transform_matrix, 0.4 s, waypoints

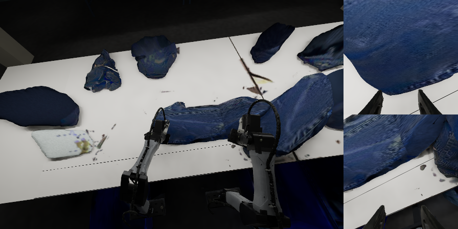R 288 -299 259, 32 -8 -94, -46 -88 -9, 49. L 406 79 81, 31 -17 -94, -48 -88 0, 50. Camera 119 14 967, 45 -1 -89, -13 -99 -6
right matrix: 0.827 -0.460 0.323 0.288 -0.462 -0.884 -0.076 -0.299 0.321 -0.086 -0.943 0.259; gripper: 0.049
left matrix: 0.823 -0.480 0.305 0.406 -0.450 -0.877 -0.166 0.079 0.347 -0.001 -0.938 0.081; gripper: 0.050

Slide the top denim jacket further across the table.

right gripper: 0.050
left matrix: 0.820 -0.397 0.411 0.424 -0.374 -0.917 -0.140 0.075 0.433 -0.039 -0.901 0.047; gripper: 0.055
